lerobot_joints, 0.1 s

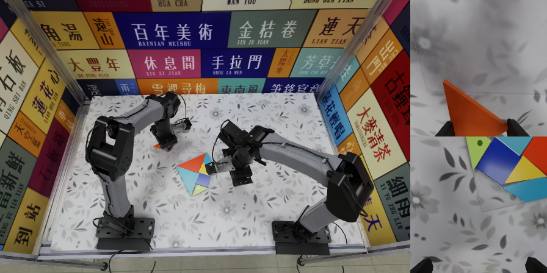R joints 49 91 68 -59 -7 -56, 183 -63 104, -2 18 -98, 96 27 3, 91. L joints -20 110 80 -62 0 38, 320 197 53, -5 3 -100, -85 -53 3, 49. Camera -141 35 906, 51 0 -86, 2 -100 1
{"right_j1.pos": 49.0, "right_j2.pos": 91.1, "right_j3.pos": 68.2, "right_j4.pos": -59.1, "right_j5.pos": -6.7, "right_j6.pos": -56.3, "right_grip.pos": 99, "left_j1.pos": -20.4, "left_j2.pos": 110.3, "left_j3.pos": 80.0, "left_j4.pos": -62.3, "left_j5.pos": 0.1, "left_j6.pos": 37.7, "left_grip.pos": 54}

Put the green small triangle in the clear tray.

{"right_j1.pos": 43.7, "right_j2.pos": 87.4, "right_j3.pos": 64.5, "right_j4.pos": -63.3, "right_j5.pos": -5.5, "right_j6.pos": -60.9, "right_grip.pos": 100, "left_j1.pos": -27.0, "left_j2.pos": 107.5, "left_j3.pos": 79.5, "left_j4.pos": -65.0, "left_j5.pos": -0.8, "left_j6.pos": 24.6, "left_grip.pos": 47}
